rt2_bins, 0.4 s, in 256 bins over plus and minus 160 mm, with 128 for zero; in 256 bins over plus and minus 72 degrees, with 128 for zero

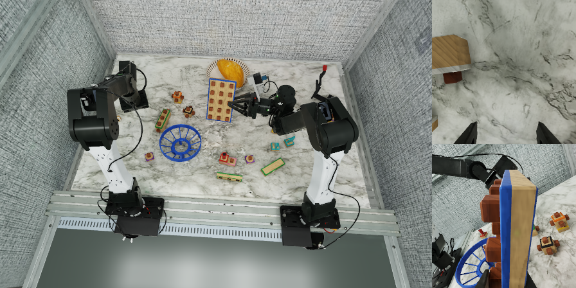R 359 -19 171, 8 100 2, 86 -6 -50, 27. L 407 375 45, 29 14 -94, 35 -94 -3, 53. Camera -173 11 865, 46 3 -89, 6 -100 0

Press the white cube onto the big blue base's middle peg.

0 128 129 128 128 127 128 255 123 152 122 129 126 133 110
